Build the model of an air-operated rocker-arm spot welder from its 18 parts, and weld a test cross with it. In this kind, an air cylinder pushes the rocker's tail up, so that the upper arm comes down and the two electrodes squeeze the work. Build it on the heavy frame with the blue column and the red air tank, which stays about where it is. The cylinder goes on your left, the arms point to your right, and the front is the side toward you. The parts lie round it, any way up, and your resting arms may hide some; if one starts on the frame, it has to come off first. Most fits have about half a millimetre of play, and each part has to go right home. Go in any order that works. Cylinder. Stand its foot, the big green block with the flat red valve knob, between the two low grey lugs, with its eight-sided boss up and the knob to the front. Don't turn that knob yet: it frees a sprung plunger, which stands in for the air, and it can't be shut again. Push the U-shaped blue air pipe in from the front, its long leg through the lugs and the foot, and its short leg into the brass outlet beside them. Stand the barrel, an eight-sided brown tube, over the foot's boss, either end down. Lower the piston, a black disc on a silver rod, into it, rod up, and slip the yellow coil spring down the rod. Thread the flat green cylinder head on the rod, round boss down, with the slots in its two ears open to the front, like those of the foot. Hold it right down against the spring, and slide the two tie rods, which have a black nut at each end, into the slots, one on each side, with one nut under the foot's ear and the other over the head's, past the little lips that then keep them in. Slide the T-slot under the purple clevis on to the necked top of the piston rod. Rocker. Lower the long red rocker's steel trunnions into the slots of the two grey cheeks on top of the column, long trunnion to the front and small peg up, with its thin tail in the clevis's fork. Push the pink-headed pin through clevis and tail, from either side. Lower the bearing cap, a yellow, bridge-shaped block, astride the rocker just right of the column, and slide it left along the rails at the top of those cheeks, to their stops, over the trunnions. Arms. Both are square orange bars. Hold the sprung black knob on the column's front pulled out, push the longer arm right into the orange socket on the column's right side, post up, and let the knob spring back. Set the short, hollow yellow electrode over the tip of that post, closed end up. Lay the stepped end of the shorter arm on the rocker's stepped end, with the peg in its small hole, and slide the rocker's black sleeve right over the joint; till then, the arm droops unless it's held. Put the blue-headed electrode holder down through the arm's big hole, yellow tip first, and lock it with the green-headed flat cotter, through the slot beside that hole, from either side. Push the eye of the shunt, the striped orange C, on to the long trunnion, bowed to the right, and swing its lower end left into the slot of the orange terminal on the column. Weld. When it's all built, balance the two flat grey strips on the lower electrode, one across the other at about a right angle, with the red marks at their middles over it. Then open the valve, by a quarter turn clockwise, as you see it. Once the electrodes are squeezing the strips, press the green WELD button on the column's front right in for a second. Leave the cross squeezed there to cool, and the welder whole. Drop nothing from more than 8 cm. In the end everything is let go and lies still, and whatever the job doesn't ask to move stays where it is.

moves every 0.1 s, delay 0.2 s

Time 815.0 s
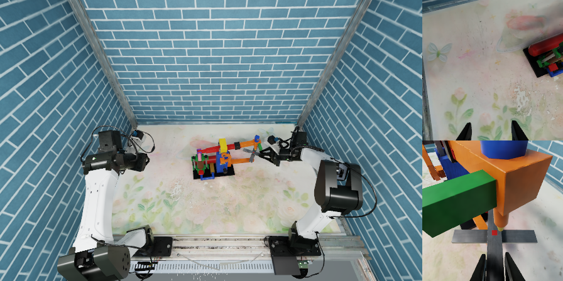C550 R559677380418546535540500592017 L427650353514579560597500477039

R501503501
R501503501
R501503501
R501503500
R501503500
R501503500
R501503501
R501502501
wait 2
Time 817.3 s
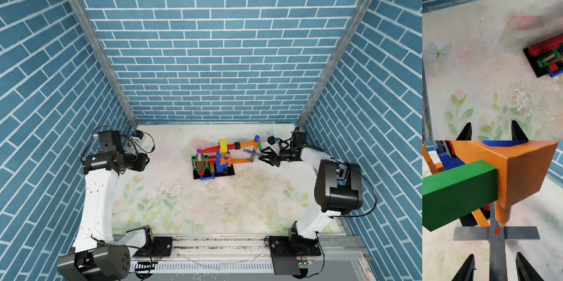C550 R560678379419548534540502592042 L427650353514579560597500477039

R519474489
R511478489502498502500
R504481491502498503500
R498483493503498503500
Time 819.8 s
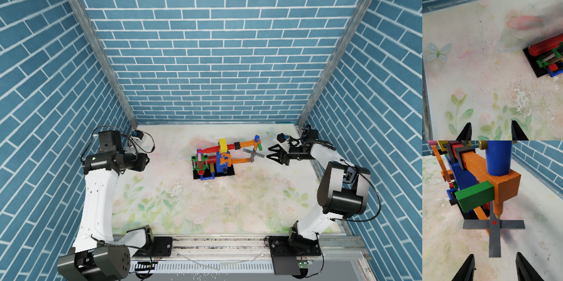C550 R567670376419546535539500592042 L427650353514579560597500477039

hold
R502504491497499493476
R502507482495497486476
R504504477495496482486
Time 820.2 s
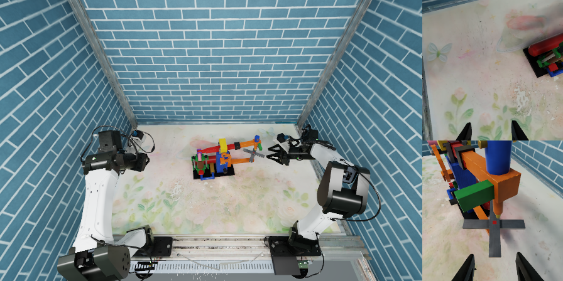C550 R567670376419547535539500592037 L427650353514579560597500477039

R506498475496495481500
R505492475498494481500
R504490474498494482500
R505488470499493479500
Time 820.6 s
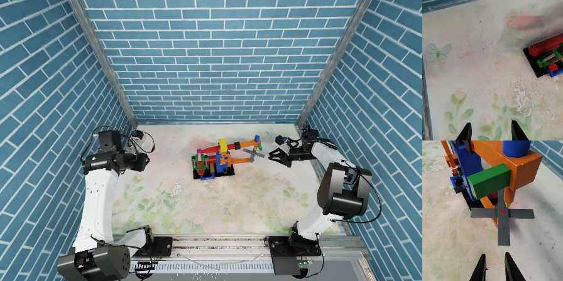C550 R569671372424558530536500593018 L427650353514579560597500477039

R507485467499492476500
R501487476502493473500
R494492486505494472500
R483502492506494473500
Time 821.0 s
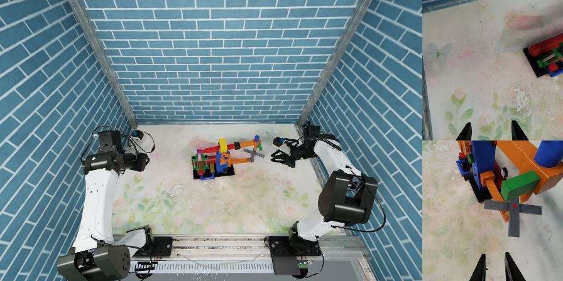C550 R569666366434570526529493595018 L427650353514579560597500477039

R479508497508495474500
R476509499511496475500
R476509500513497475500
R474504500517499477500
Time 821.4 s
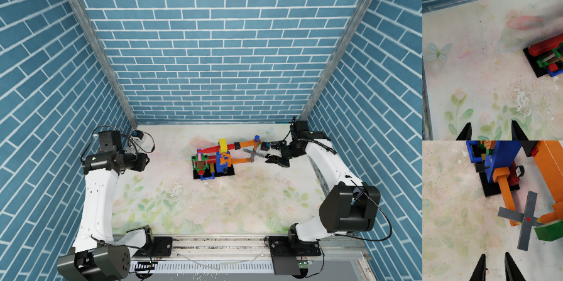C550 R559665362448583523513482597018 L427650353514579560597500477039

R473499502520500478500
R473493501523502482500
R473488503525503485500
R485488506521505490500
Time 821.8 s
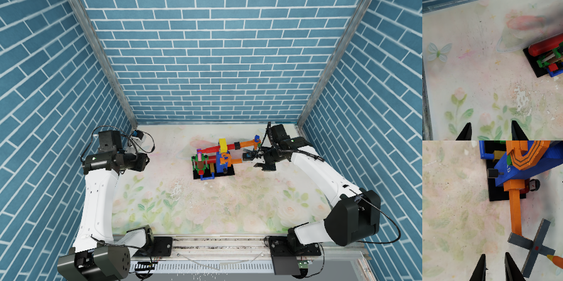C550 R546667358463589528496468595018 L427650353514579560597500477039

R484484506522506493500
R481481503523506496500
R480480501523505497500
R480477500522505501500
